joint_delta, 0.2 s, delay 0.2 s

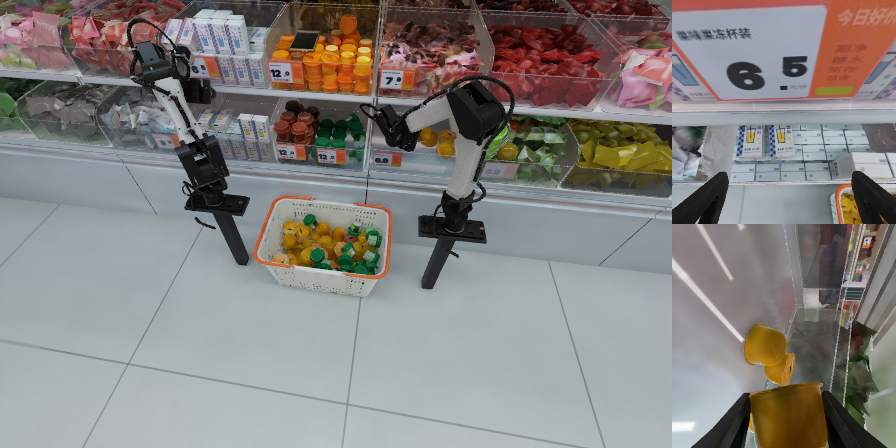R joints 46 94 50 -17 64 -30, 337 -272 506, 79 -48 -39, 33 -20 92, 56. L joints 41 40 65 -67 34 26, 192 442 686, 83 -2 -55, -2 -100 1, 94. Camera -677 -130 1198, 62 10 -78, 15 -99 -1

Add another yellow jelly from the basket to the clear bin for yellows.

R471529486606392493497
